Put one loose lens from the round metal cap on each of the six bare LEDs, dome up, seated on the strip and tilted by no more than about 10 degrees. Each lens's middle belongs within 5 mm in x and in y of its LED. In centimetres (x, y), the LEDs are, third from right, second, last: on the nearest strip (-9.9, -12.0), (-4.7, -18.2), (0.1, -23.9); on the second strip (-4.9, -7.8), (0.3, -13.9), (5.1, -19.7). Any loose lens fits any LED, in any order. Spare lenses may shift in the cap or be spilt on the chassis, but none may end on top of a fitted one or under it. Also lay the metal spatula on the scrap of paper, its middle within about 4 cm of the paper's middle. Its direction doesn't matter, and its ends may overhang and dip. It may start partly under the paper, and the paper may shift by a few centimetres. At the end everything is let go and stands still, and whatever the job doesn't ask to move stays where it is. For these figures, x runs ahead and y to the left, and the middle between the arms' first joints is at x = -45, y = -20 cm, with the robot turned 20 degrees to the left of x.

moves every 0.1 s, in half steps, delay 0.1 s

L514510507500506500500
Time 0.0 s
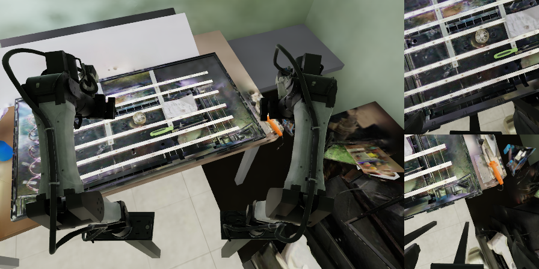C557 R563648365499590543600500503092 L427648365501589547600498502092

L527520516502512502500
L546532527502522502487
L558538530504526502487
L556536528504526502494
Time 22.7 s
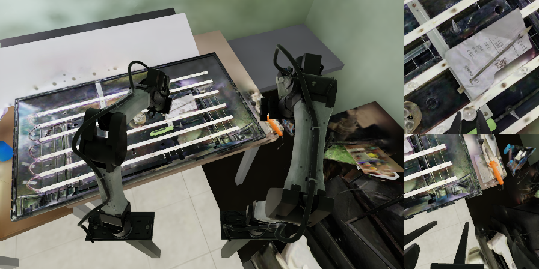C557 R563648365499590543600500503092 L472702413516587547596497472014

L566490505504510496500
L572486509506512496500
L585486510506514496500
L570490503504512498500
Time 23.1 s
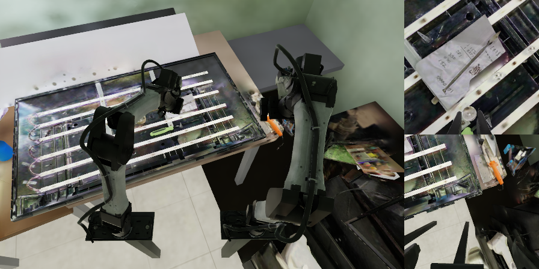C557 R563648365499590543600500503092 L483702414521586547594496465014

L568490503504512498500
L570490505504512498500
L584488506506514498500
L568490501504512498500
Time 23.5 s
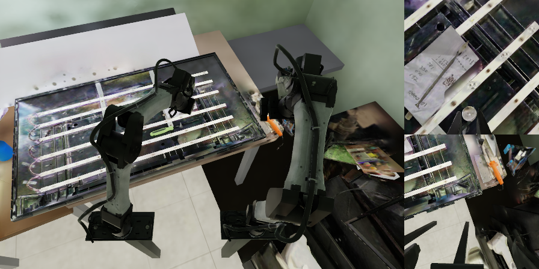C557 R563648365499590543600500503092 L495702414524586546591496458014

L568490501504512498500
L572488505504512498500
L586488506506514496500
L568492501504512496500
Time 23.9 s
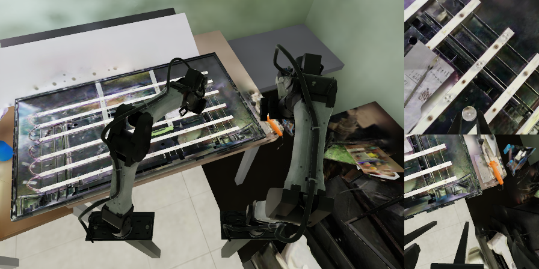C557 R563648365499590543600500503092 L507702414528585545587497451014

L566492499504512498500
L572490503504514498500
L586488506504516496500
L570492501504514498500
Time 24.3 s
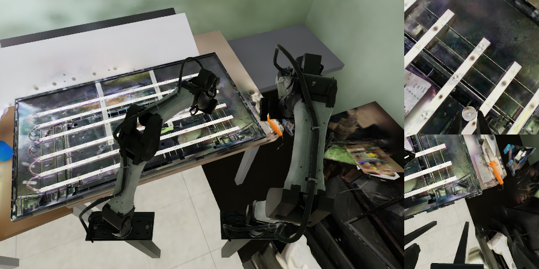C557 R563648365499590543600500503092 L518702415531585543584497446014

L570494499504514498500
L576492502504516498500
L588492502506520496500
L582512498502520498500
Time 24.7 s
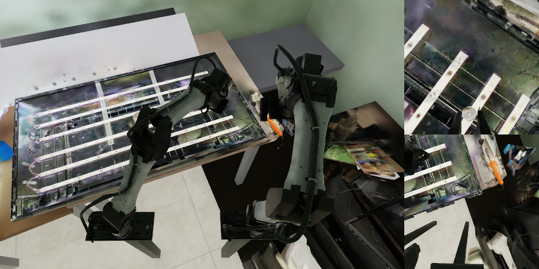C557 R563648365499590543600500503092 L530702416534584542580497440014

L567530495498518502500
L542526495498512502500
L522530496498508502500
L512524495498506502500
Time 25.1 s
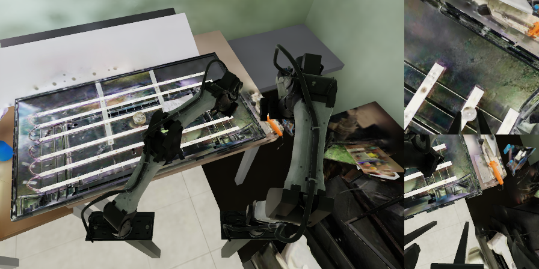C557 R563648365499590543600500503092 L537709415534586538577497436014

L512524497498506502500
L512518497498506502500
L510518495498506502500
L510514495
